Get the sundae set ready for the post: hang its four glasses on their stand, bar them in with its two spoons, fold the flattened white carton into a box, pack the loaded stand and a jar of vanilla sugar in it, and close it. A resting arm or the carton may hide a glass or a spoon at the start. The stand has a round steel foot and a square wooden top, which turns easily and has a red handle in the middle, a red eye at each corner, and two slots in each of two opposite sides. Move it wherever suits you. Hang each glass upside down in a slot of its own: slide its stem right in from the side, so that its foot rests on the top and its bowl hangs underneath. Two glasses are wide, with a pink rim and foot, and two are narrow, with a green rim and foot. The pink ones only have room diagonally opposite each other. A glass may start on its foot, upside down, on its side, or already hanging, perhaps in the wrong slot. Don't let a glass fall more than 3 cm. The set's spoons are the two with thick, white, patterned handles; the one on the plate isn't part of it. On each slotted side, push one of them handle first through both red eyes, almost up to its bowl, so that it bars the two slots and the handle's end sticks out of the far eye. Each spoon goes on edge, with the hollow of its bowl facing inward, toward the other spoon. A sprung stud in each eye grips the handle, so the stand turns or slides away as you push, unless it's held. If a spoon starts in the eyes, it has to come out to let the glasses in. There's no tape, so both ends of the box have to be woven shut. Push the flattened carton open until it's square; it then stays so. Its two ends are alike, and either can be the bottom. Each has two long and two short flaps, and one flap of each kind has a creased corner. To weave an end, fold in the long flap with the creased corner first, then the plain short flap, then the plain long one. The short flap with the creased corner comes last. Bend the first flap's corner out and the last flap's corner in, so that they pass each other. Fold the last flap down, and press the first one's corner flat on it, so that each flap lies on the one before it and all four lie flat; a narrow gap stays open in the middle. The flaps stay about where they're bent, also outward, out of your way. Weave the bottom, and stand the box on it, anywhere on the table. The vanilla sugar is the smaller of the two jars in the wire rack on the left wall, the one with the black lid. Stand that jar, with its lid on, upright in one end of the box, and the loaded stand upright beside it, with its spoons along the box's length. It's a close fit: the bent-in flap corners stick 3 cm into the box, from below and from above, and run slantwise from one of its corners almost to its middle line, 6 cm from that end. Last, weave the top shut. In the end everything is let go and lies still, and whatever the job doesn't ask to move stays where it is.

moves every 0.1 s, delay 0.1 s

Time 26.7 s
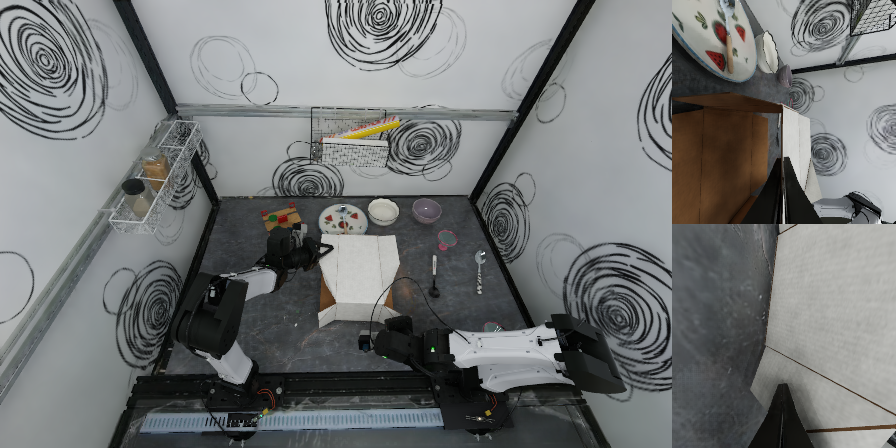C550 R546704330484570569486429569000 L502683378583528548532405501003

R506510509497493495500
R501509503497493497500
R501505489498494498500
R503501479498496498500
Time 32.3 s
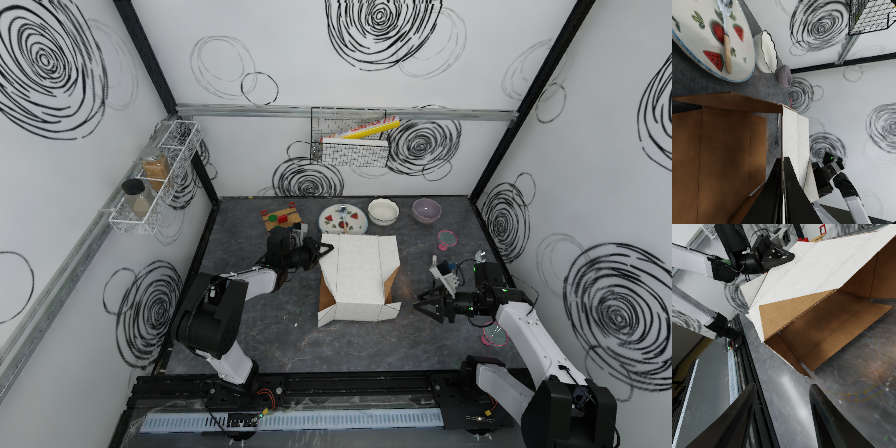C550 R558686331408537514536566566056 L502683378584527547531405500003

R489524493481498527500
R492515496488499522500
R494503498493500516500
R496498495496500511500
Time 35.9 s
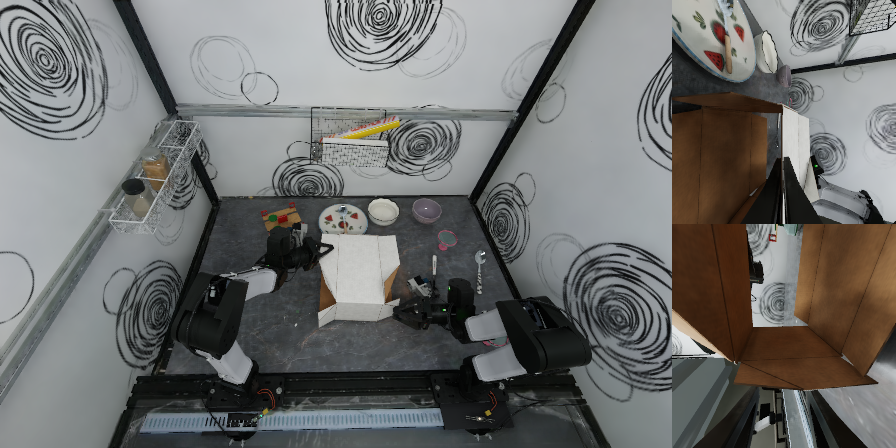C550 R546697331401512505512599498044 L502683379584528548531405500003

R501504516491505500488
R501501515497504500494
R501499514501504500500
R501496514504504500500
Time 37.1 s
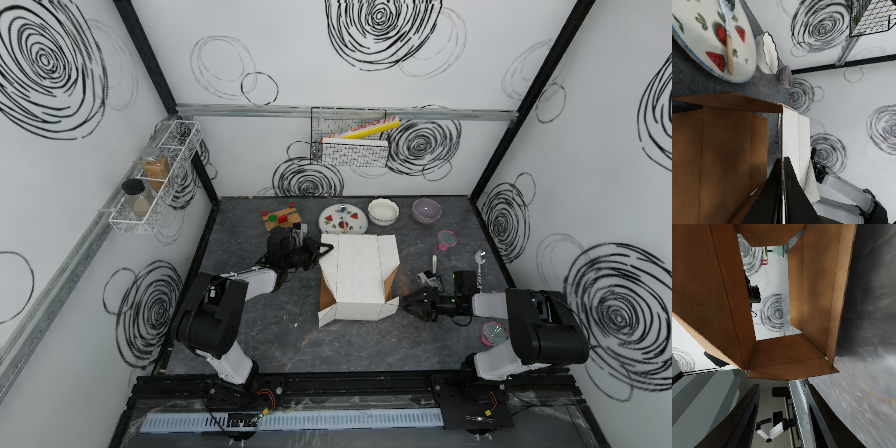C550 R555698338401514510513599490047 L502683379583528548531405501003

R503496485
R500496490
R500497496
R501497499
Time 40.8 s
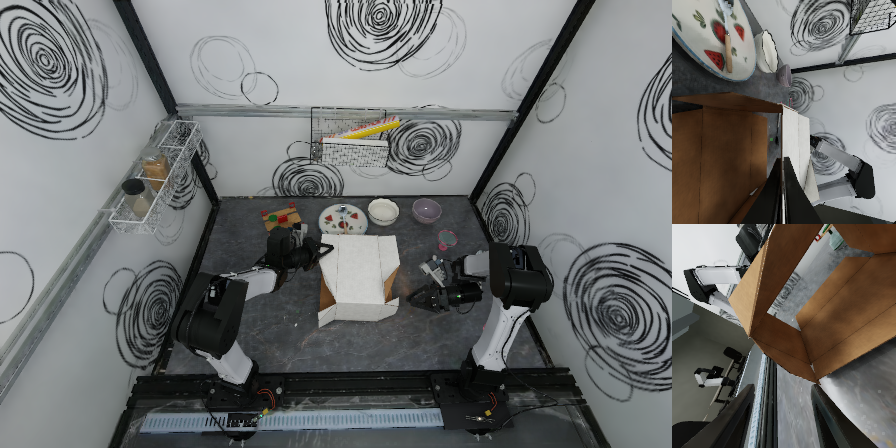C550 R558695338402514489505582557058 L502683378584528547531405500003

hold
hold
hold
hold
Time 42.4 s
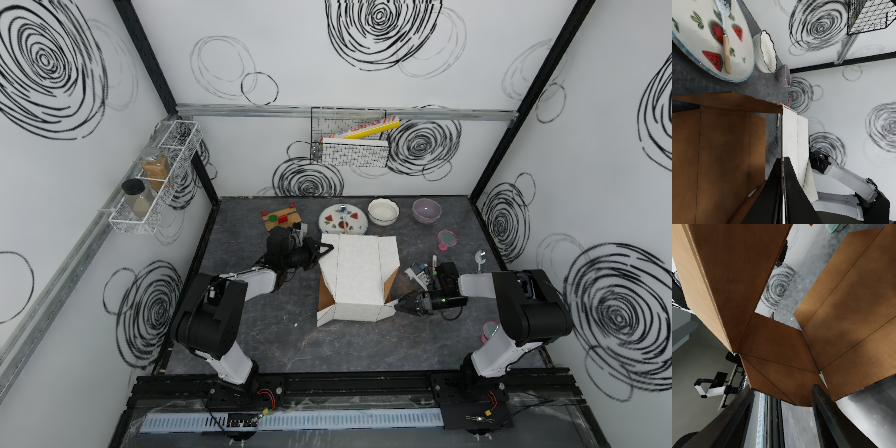C550 R547697336402517490511588546058 L502682378584527548531405500003

R495492507484502503500 L500502500
R494492508484502503500
R493492509484502503495
R493493510484502503495 L501502500
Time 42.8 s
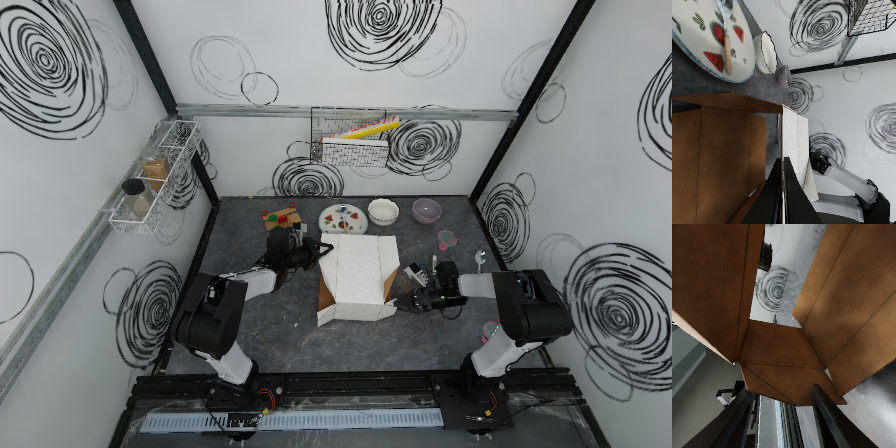C550 R547697337402517491514596526057 L502682379583527548531405500003

R493495509484501503486
R494498509485501503488
R494501507490500503483
R494502507496499503489
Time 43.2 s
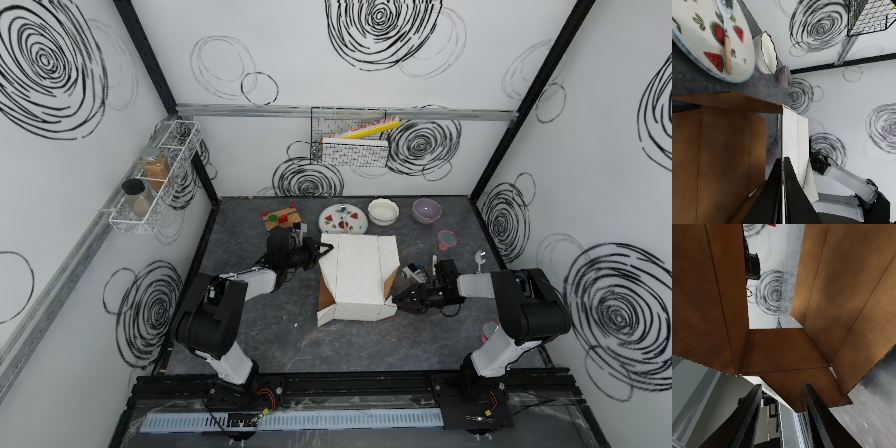C550 R546698339402515491515599506038 L502682379583527548531405500003

R495500506501498503494
R496498505504498503500
R496497505505498502500
R496497505506498502500
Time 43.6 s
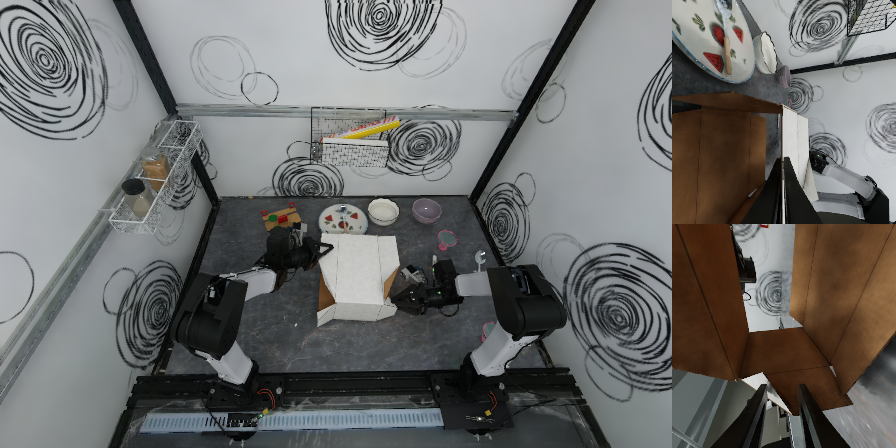C550 R546699339401514491514599502033 L502682379583527548531405499003

R506495506506499502508
R517494507506499502508
R525493506505499501513
R529492499504499501508
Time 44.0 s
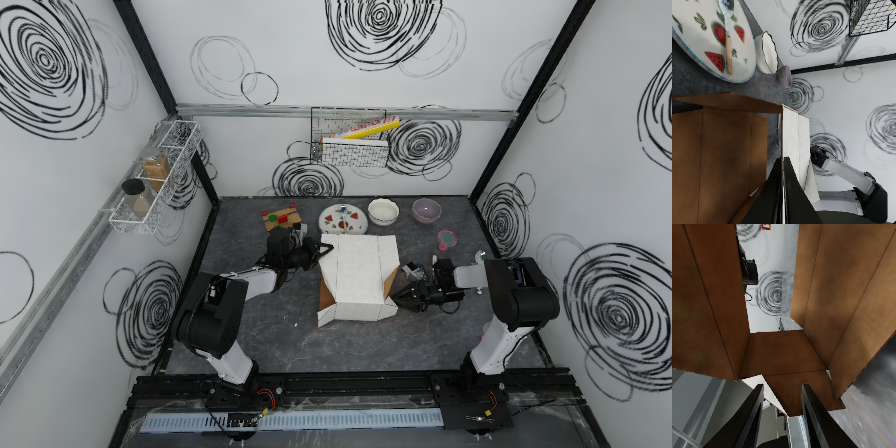C550 R550699344401514491513599504044 L502683379583528548531405500003

R519491489503497501500
R509491487503496501500
R501492489503496501500
R500495494503497500500
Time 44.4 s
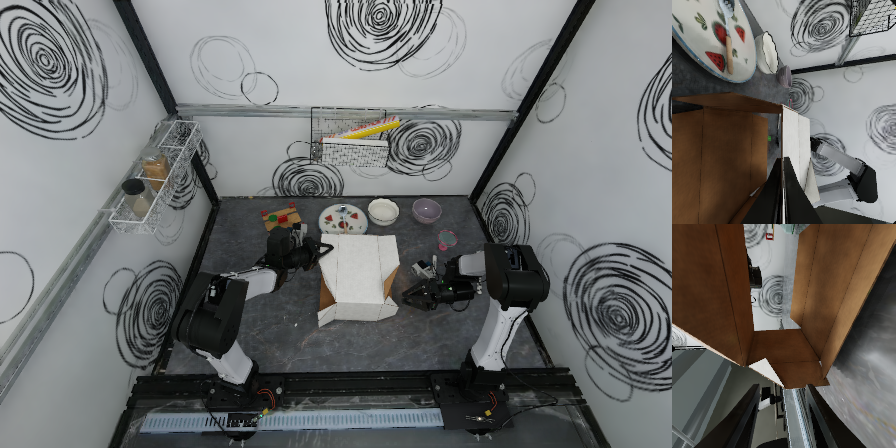C550 R555697342401513491512599505047 L502683379583528548531405500003

R500498498
hold
hold
hold
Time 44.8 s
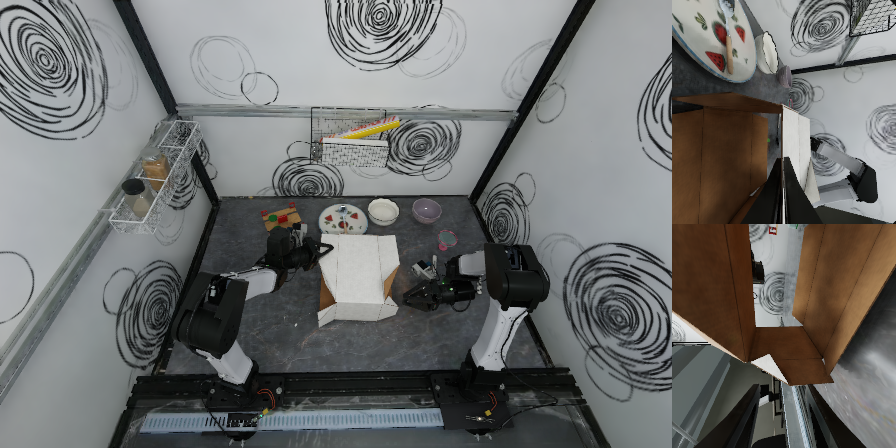C550 R555696341401513490512599508047 L502683379583528548531405501003

hold
hold
R503496504506500500500
R507492507513500500500
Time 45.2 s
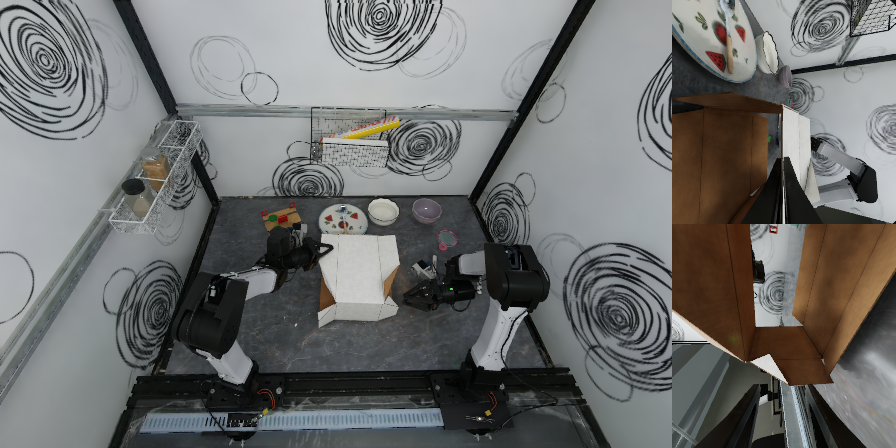C550 R555696341401513490512599509047 L502683379583528548531405501003

R512484513525500499491
R517478516533499498491
R520471520541499497484
R520466521545497497489
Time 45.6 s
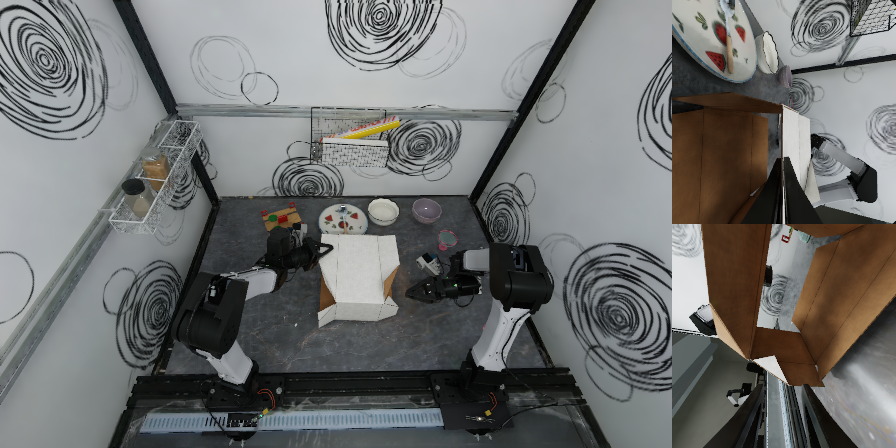C550 R559692347402517493513593535034 L502683379583528548531405501003

R515464523541495494485
R510464525537494492490
R503467524527493490489
R499470522519494490493
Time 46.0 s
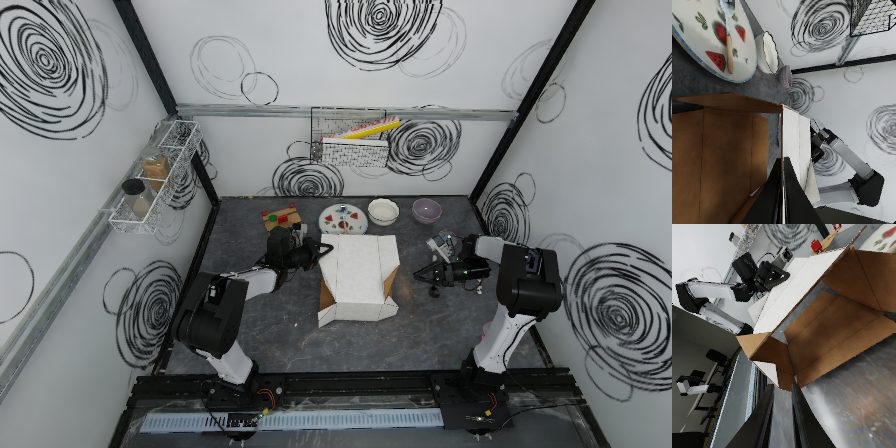C550 R563682356403525497516570570017 L502683379583528548531405501003

R492475522512495489491
R485477523508495487494
R474482522510496488500
R467487523512497489500
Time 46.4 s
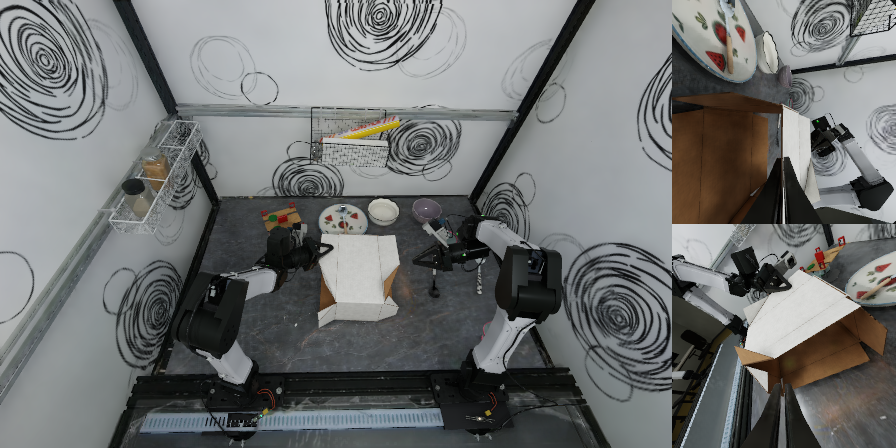C550 R560676364407537493517558579006 L502683379583528548531405501003

R465495519512499493495
R467499520513500495495
R483509518511502498500
R496517513508503499500
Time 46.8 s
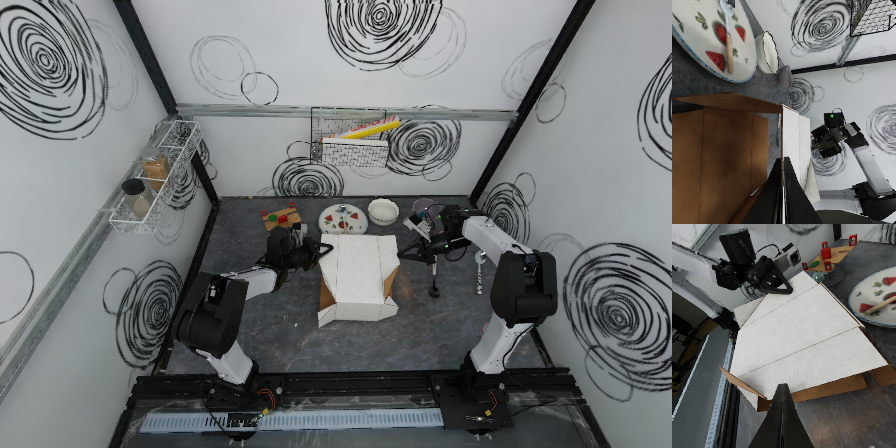C550 R549677367410544492517550585000 L502683379583528548531405501003

R504524510506503500500
R506528508505503500500
R502531508504502500500
R499534508503502500500
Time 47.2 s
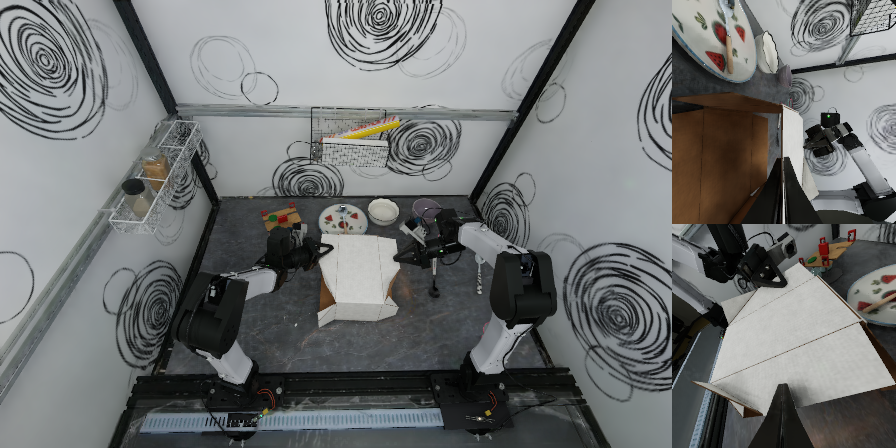C550 R549684367410544494518548586000 L502683379583528548532405500003

R491533509503502500500
R485530509503502500500
R478524509503502500500
R472520510503501500500
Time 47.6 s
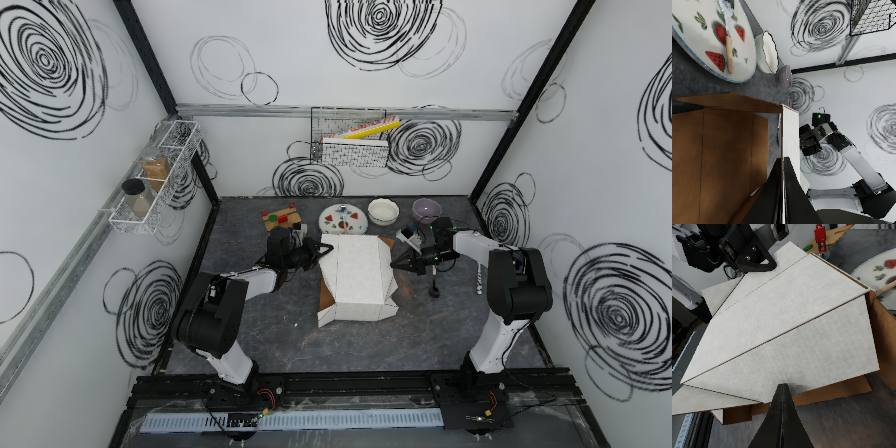C550 R546694367411544494518548586000 L502683379583528548532405500003

R473513510503502501500
R474508510503502501500
R483504510503502501500
R489501509503502501500
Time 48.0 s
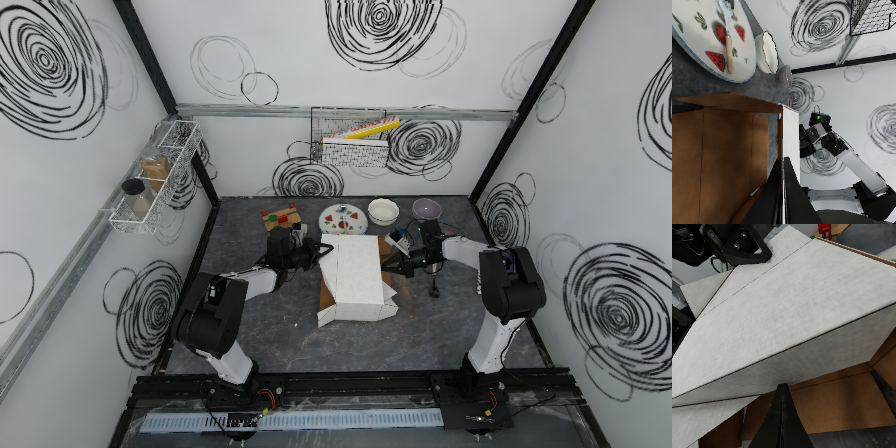C550 R539697368411545494519548586000 L502683379583528548532405500003

R494500508503502502500
R495499506503501502500
R495499505503501502500
R495499504503500502500
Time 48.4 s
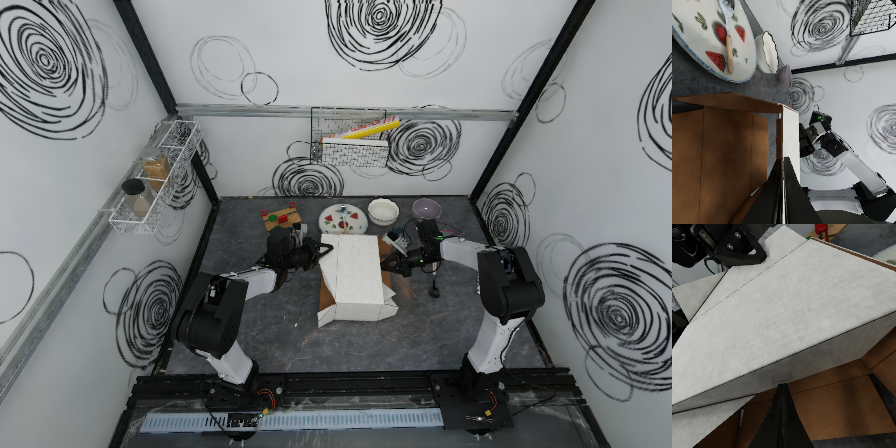C550 R539698369411546496520548586000 L502683379583528548532405500003

R495499503503500502500
R496498503503500502500
R496498502
R497498501
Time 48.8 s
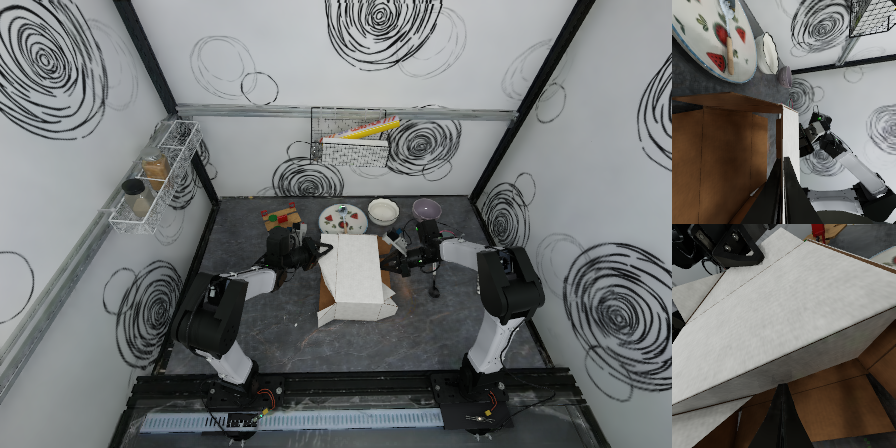C550 R539698370411545497521547586000 L501683379583528548531405501003

R497497500
R498497499
R498497499 L502500499
R498498499
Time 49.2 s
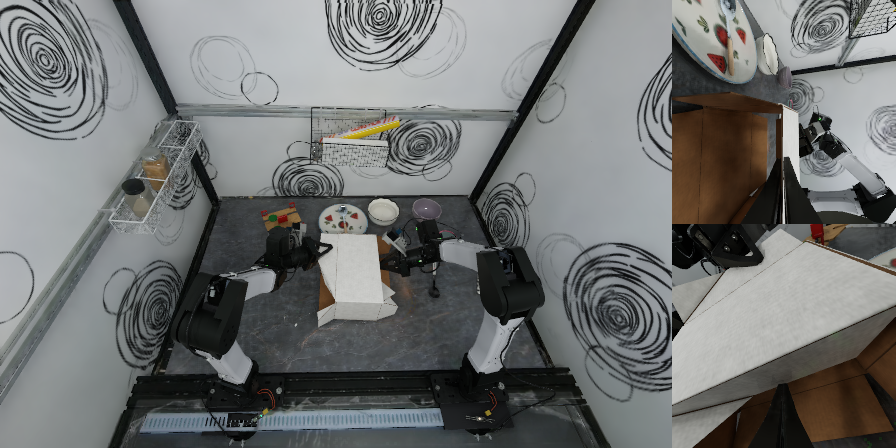C550 R539698370411545498521546586000 L501683379583528548531405500003

R498498499
R498498499
R498498499
R498498499
R499498499
R499498499
R499498499
R509497499
R518496498
R532489499
R543481500500500500500
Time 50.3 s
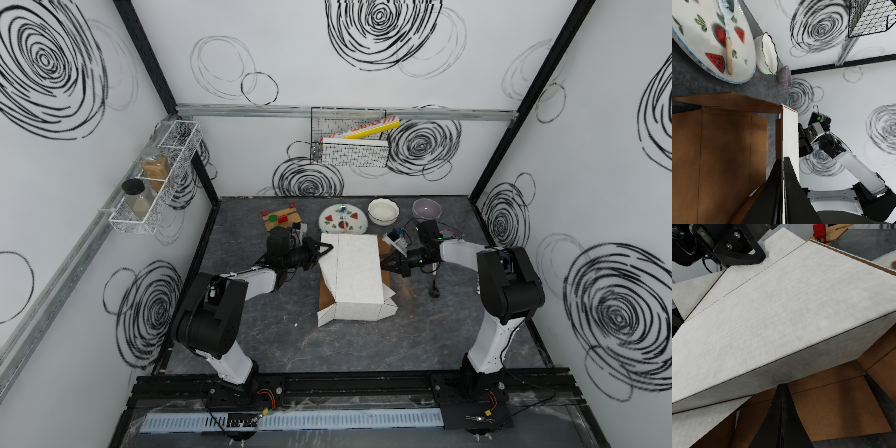C550 R540698369410544496518545587000 L502683378584528547531405500003

R555468504503501499500 L496501502
R563464503504502498500 L494501504
R561466503505502497500 L494501503
R556470503506501497500 L496501503
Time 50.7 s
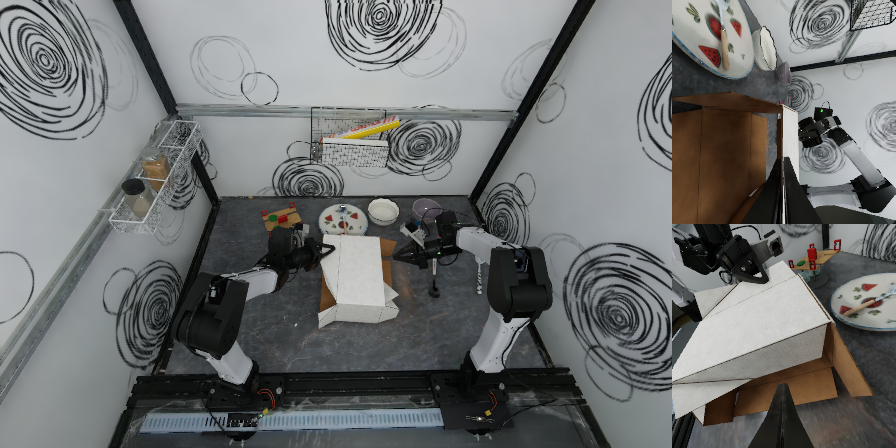C550 R555686375410543503519534592000 L503683378584528546531405500003

R544482508507501497500 L496501503
R535493514507501497500 L496501502
R526504519507501497500 L497501502
R521508524508502496500 L498501502
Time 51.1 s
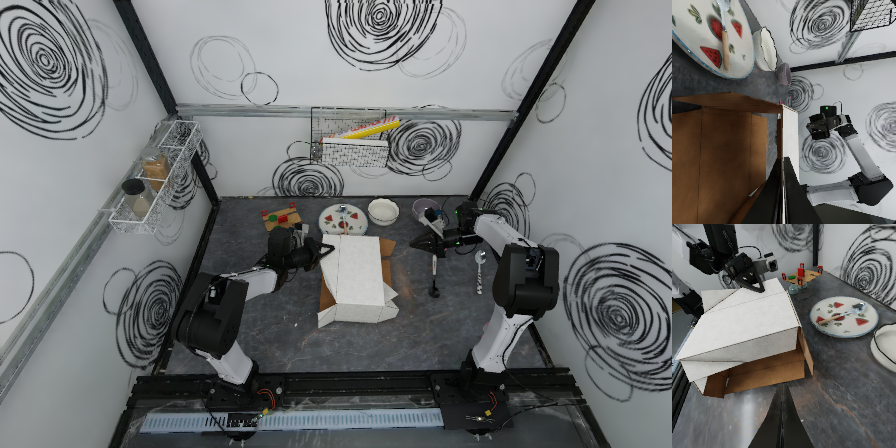C550 R563680381410544508519521596000 L502683378584528546531405500003

R513516530510503496500 L499501501
R507522537512504496500
R494533539511505496500
R481544538508505497500
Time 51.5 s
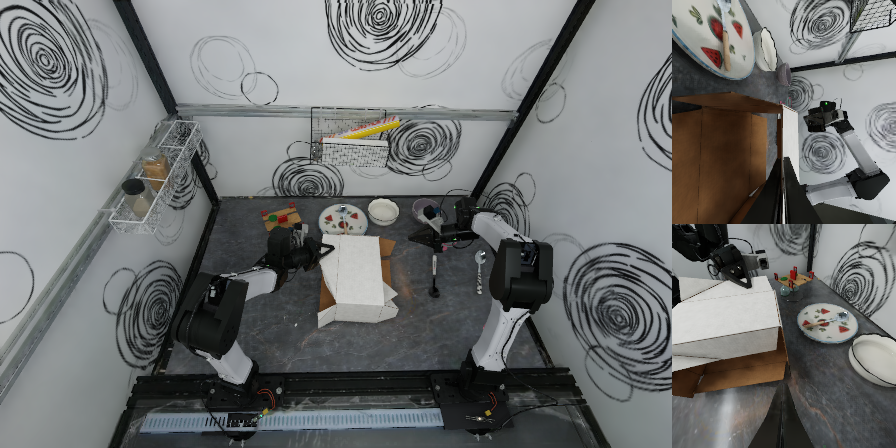C550 R563683389411543513518508598000 L502683378584528547531405500003

R476548533504506497500
R480547533502507496500
R494535523501509495500
R504525512501509495500
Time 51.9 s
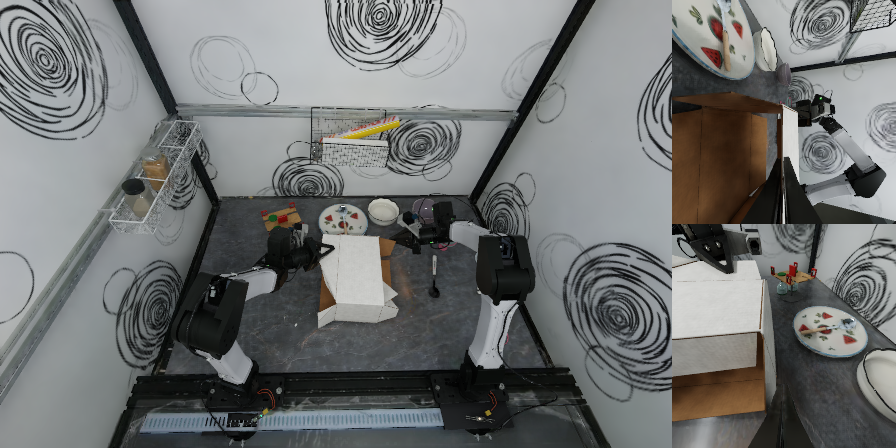C550 R549696396410541514515501599000 L502683378584528547531405500003

R512518496499509495500
R514512486498509495500
R511505480499508495500
R508498479501507496500
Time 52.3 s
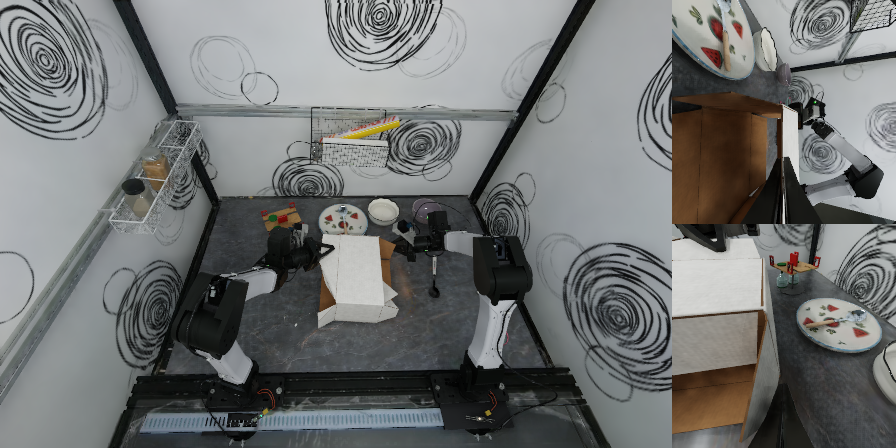C550 R548702389411542515518503598000 L502683378584528547531405500003

R501496483502506496500
R497499485500506496500
R490501490499506496500
R487502493498507496500
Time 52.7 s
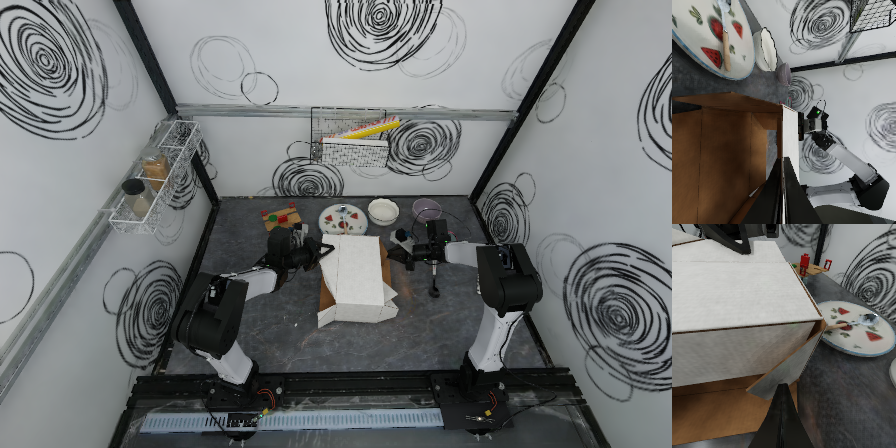C550 R544701382411542516517500598000 L502683378584527547531405500003

R488501499498507497500
R489501503498507497500
R497499507499507497500
R501499506499506498500 L503501498
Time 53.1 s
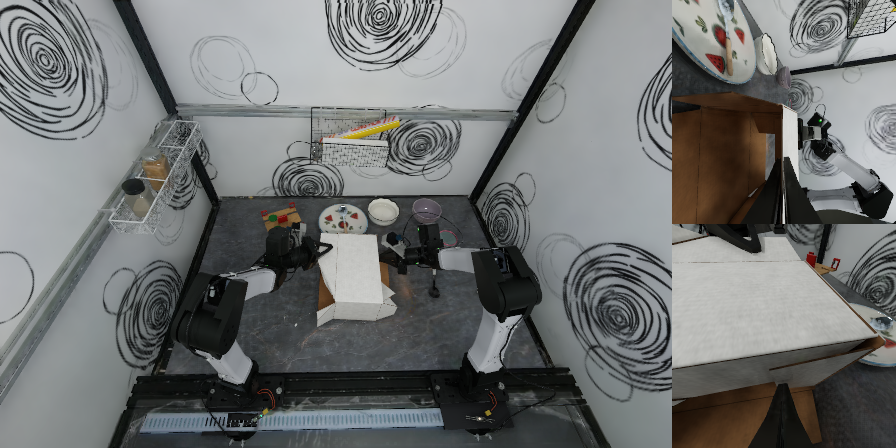C550 R538702380412543517519500598000 L501682379583527549531405500003

R512498501499505498500 L504502496
R520496498499504498500 L504502496
R526495496499504498500 L504502496
R531494497499504498500 L503502496
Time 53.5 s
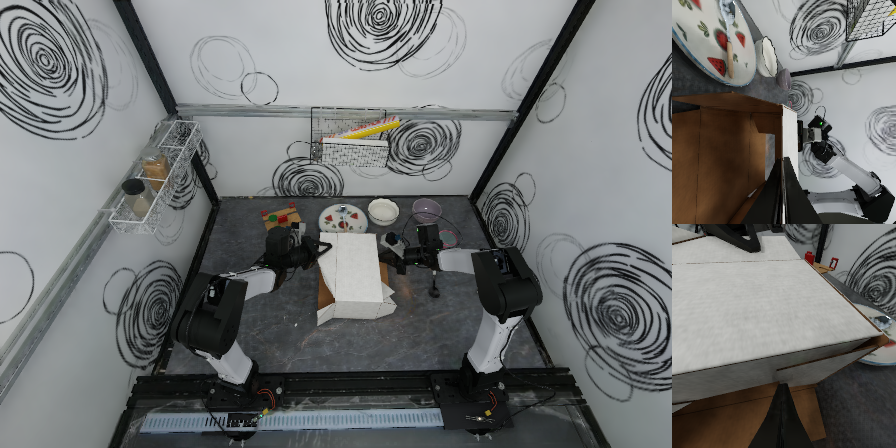C550 R539701379412544518520501598000 L501682379583527549531405500003

R526495498499503498500 L502502497
R522499501499504498500 L500502499
R518502501498504497500 L499502499
R517502503498505497500
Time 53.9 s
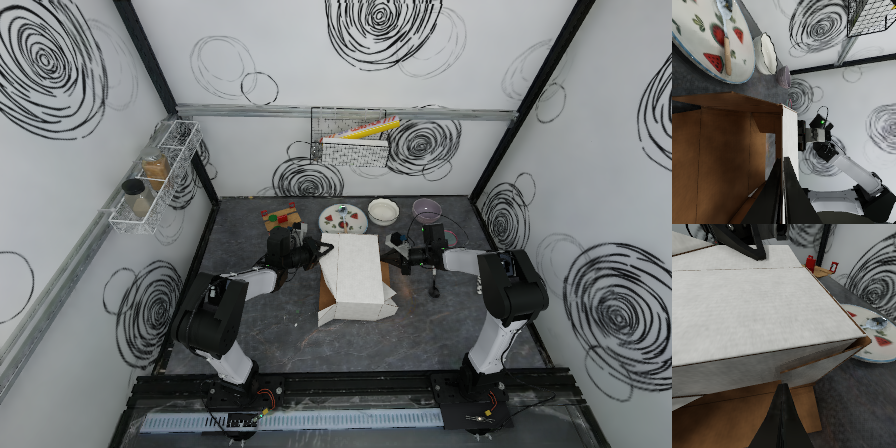C550 R541699378411543517519500598000 L502682379583527548531405499003

R516502503498505497500
R516501504498505497500
R514501503499505498500
R510501503499503498500
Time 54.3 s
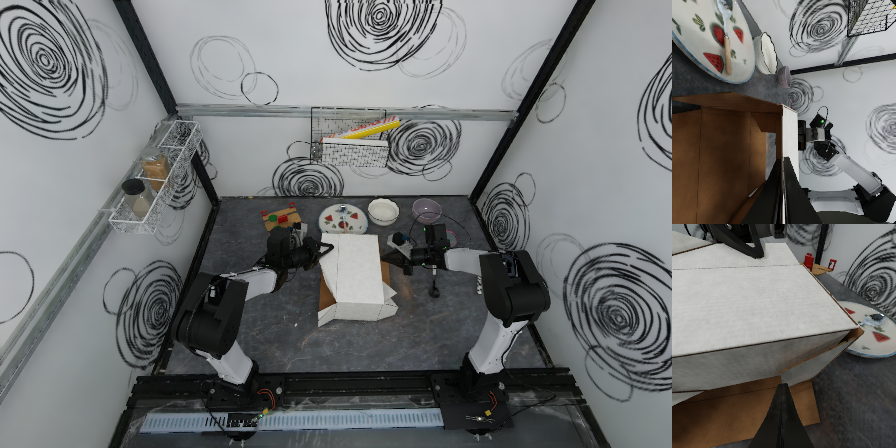C550 R544699378412544518521501598000 L502683379583527548531405500003

R505502502
R502503502
R501502503
R501501503
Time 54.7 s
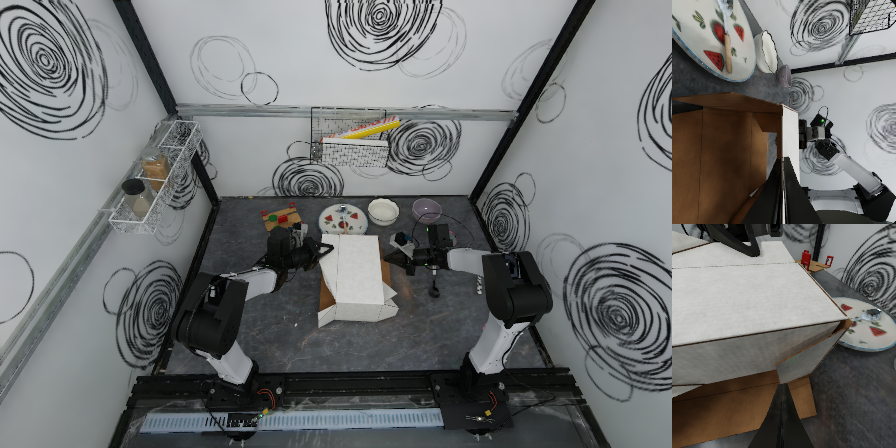C550 R545700378413545519522502598000 L502683378584528547531405500003

R500500503
R500499502
R500499502
R500499502
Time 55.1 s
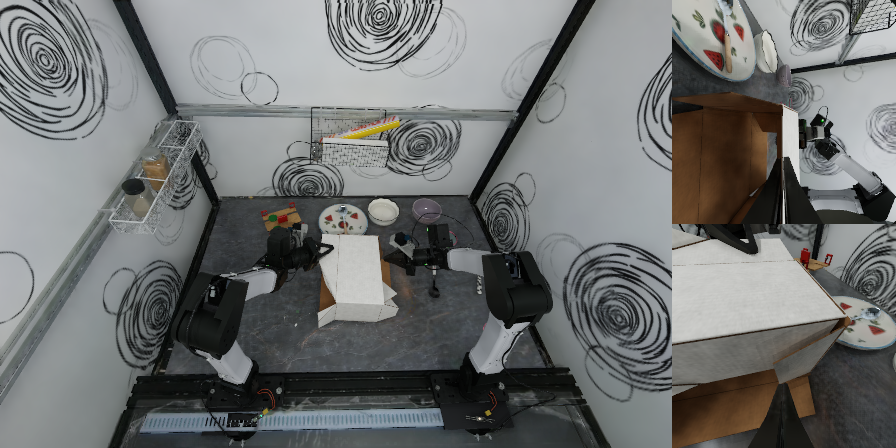C550 R545700378413545519522502597000 L502683378584528547531405500003

R500499502
R499499502
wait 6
R508499502496503500500
R516497505491505499500
R529496507482510498500
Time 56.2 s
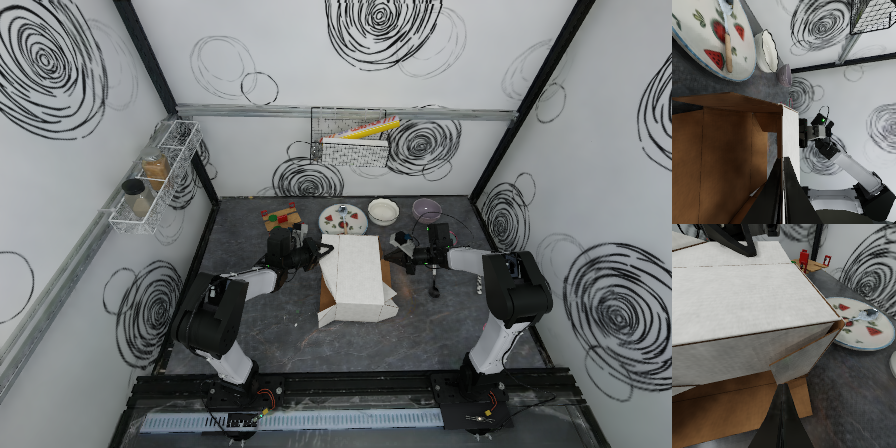C550 R546699379413545520523502597000 L502683378584528547531405500003

R537496506474513498500
R535504496465517498500
R530513487457519498500
R521523477451521498500
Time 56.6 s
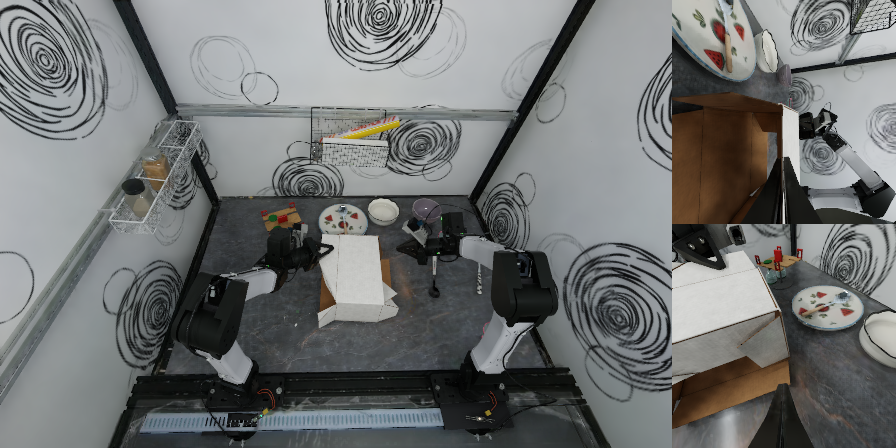C550 R558695385418552524539521589000 L502683378584528547531405500003

R516525475449522498500
R513526473449523497500
R514525474449525497500
R511527471450525497500
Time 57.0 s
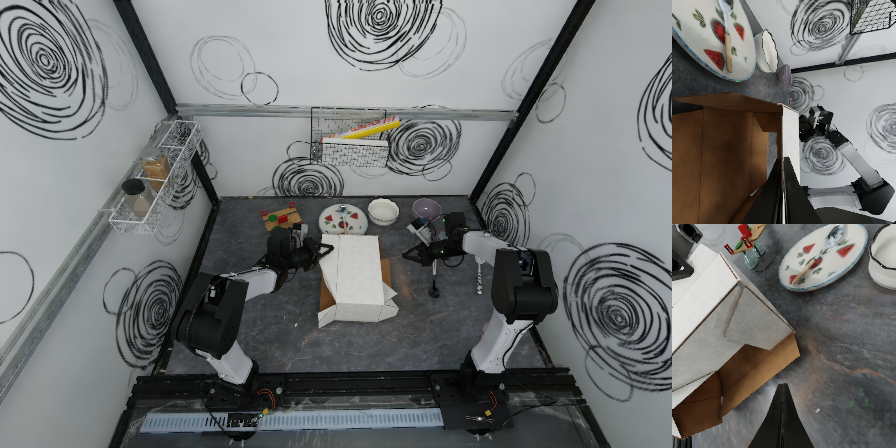C550 R562699380423562516554550567000 L502683378584528547531405500003

R509530468451525497500
R500536460456522497500
R493541454461520497500
R487541453468516497500
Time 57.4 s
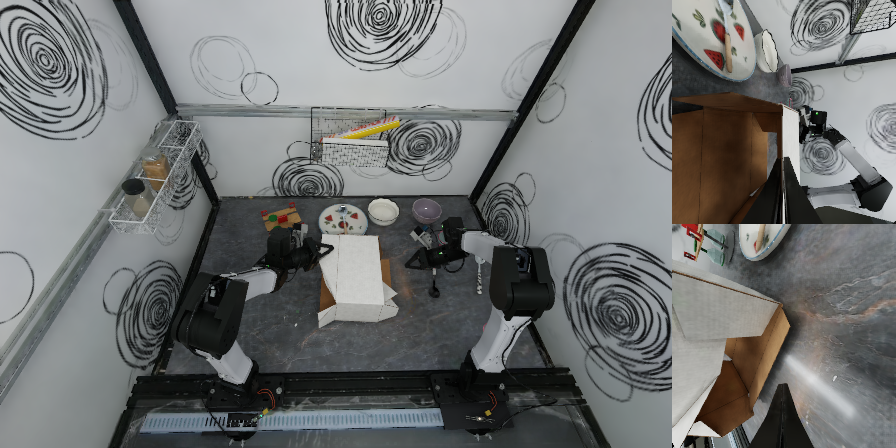C550 R564707373427568506567569528000 L502683378584528547531405500003

R482534460475512498500
R476519478486508499500
R471509490493505499500
R470498496496504499500
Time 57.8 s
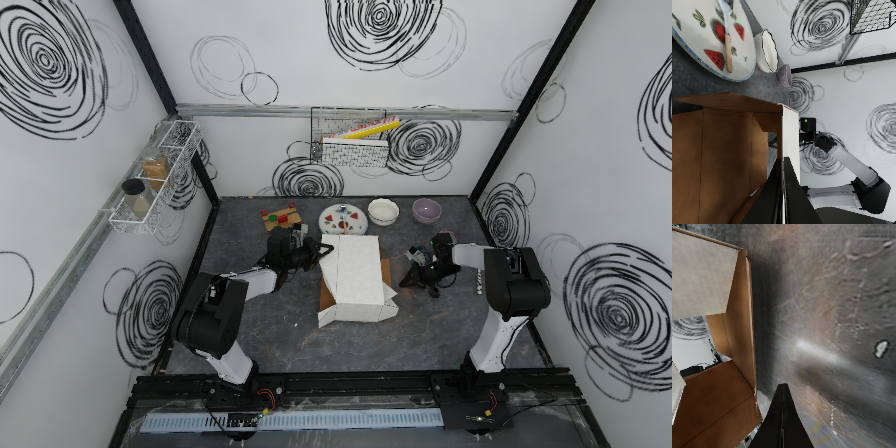C550 R557717362429571497570571504000 L502683378584528547531405500003

R471490497498503499500
R475481497498503500500
R477475498499503500500
R474473499
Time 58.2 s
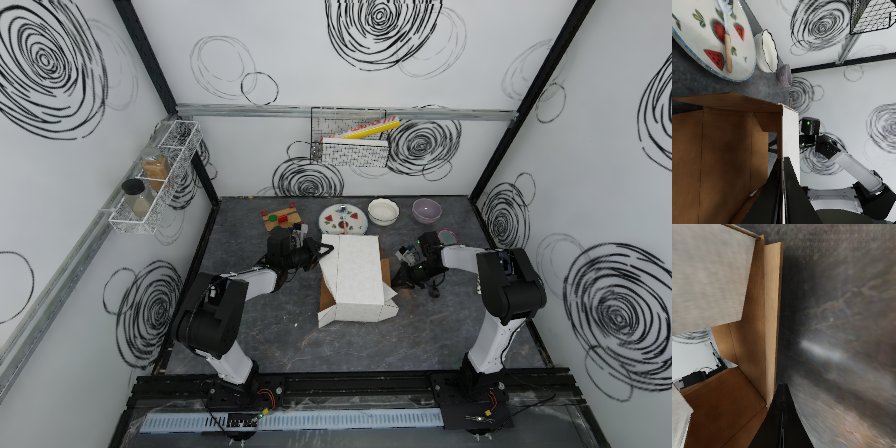C550 R550714362430572497572570501000 L502683378584528547531405500003

R470473499
R470478499
R472484498
R480488498
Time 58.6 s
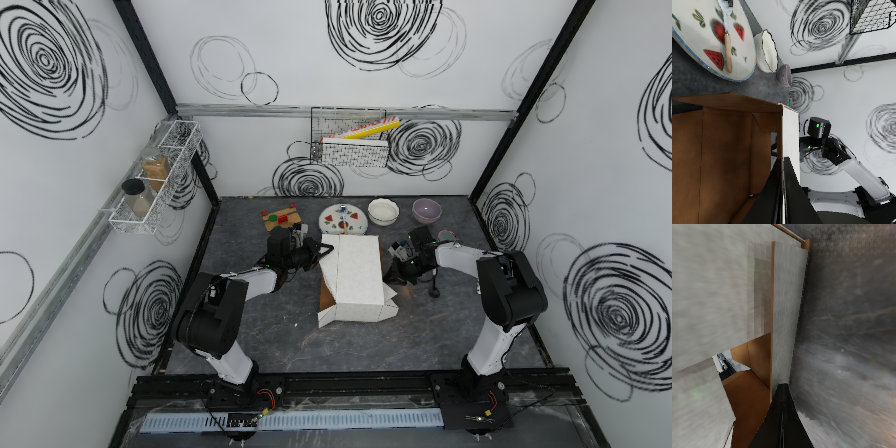C550 R542710362431573497573569500000 L502683378584527547531405500003

R485489498
R489489499501499503500
R490489499501498503500
R497486498502498503500
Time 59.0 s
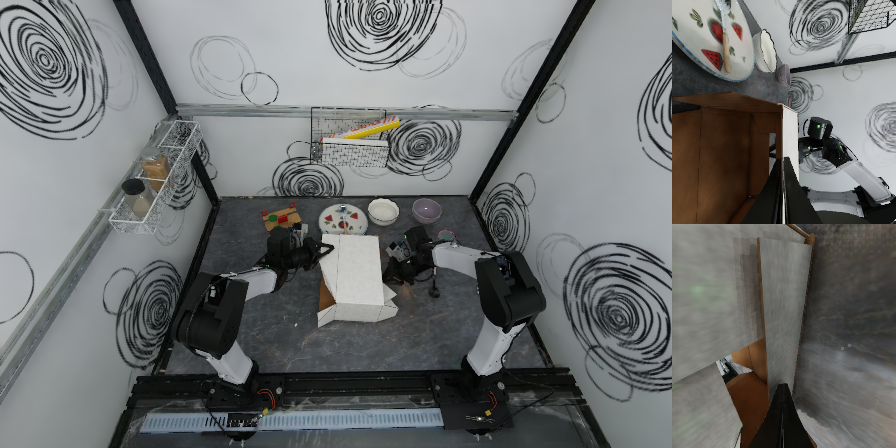C550 R541710362432573497573568498000 L502683378584527547531405500003

R506484498502498503500
R513483498502498503500
R519483498501498503500
R516489498
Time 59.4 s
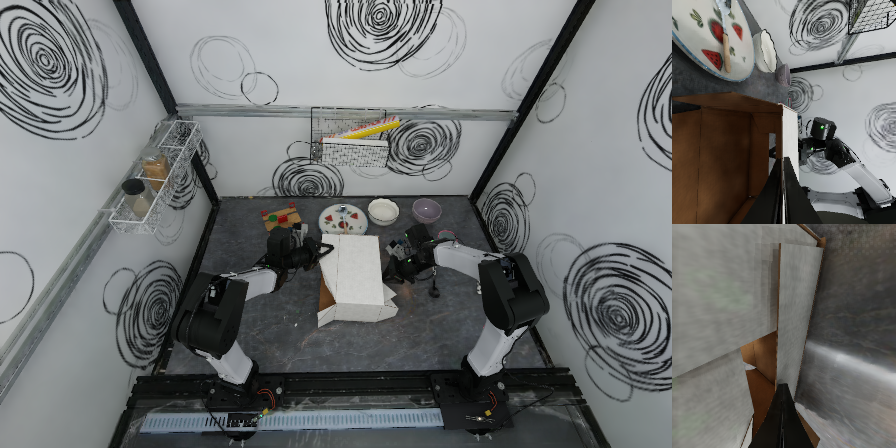C550 R542705363430571498571570501000 L502683378584527547531405500003

R512496495
R507500493
R506501494
R505501494
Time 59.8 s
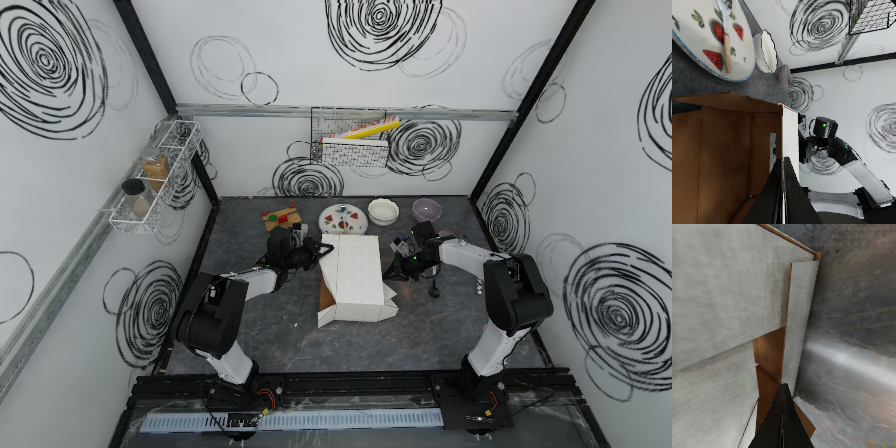C550 R543704363429571498571571501000 L502683378584527547531405500003

R505501495
R505501496
R504501497
R503500498
